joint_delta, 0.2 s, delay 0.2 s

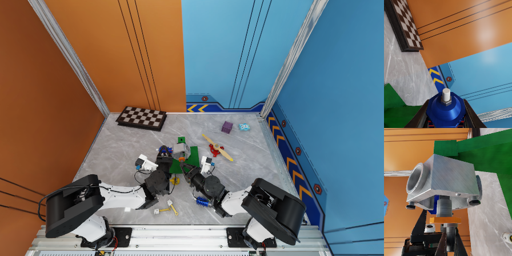R joints 50 90 17 73 5 91, 259 -14 153, 70 71 -3, -3 -1 -100, 10. L joints -58 95 34 66 -64 -69, 320 78 189, 100 10 1, 2 -34 94, 39. Camera -54 -64 796, 64 1 -77, 0 -100 -1

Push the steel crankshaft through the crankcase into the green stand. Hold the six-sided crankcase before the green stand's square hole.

R475528533492490496490 L506510512497507499461
